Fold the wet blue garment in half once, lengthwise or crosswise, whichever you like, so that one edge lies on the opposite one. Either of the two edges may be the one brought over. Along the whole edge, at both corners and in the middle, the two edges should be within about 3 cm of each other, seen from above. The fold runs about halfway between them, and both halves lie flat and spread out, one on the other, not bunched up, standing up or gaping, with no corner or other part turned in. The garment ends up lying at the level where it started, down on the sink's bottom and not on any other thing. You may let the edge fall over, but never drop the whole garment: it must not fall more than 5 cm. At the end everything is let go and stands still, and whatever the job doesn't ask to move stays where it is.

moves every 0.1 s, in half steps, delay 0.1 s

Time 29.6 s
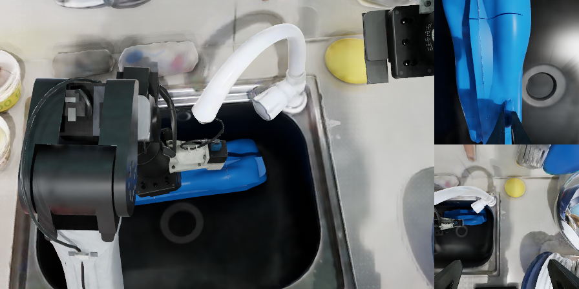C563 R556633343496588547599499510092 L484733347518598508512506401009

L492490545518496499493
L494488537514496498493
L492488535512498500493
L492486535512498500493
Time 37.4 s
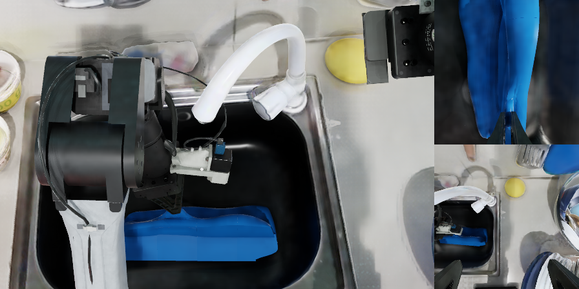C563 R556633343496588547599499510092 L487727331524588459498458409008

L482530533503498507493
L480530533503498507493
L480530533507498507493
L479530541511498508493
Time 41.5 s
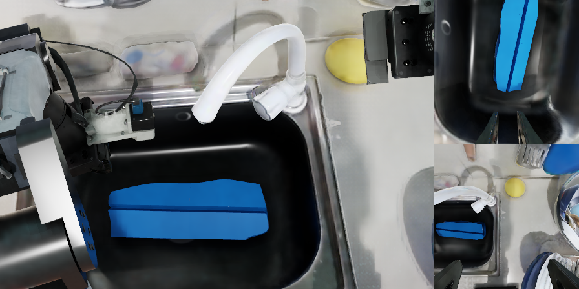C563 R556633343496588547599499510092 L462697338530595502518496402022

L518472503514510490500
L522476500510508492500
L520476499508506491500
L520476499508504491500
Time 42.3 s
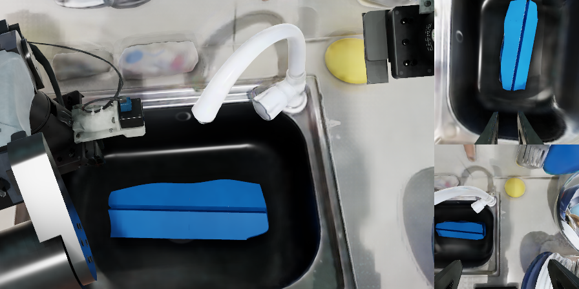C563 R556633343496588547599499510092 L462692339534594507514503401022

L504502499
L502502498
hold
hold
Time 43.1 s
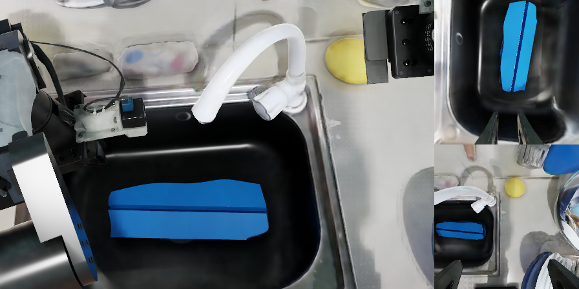C563 R556633343496588547599499510092 L463692339534594507514503401022

hold
hold
hold
hold
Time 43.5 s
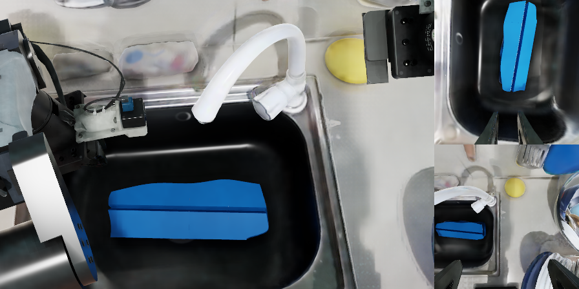C563 R556633343496588547599499510092 L463692339534594507514503401022

hold
hold
hold
hold
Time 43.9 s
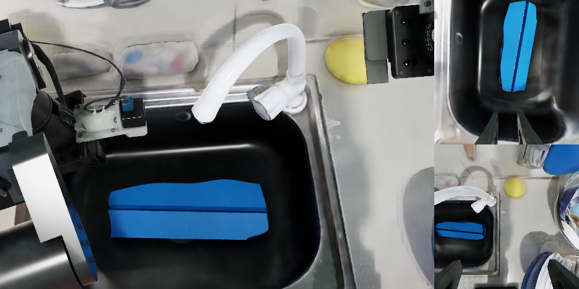C563 R556633343496588547599499510092 L463692339534594507514502401022

done
